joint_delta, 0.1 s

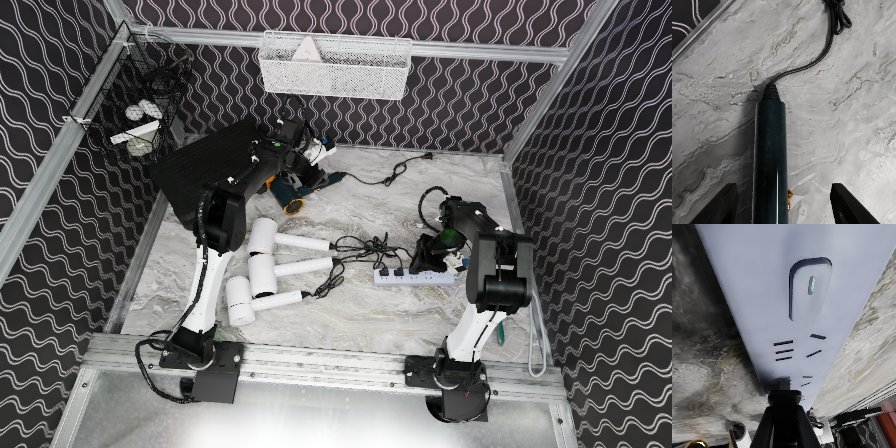R joints 0 105 65 -62 -26 87, 267 -232 53, -18 44 -88, -98 -3 19, 13. L joints -18 138 121 -40 23 29, 540 55 94, 35 -52 -78, -82 -57 2, 62. Camera -163 -30 988, 51 2 -86, 7 -100 1

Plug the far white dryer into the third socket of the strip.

R493530523499509501487 L500500500500500500499
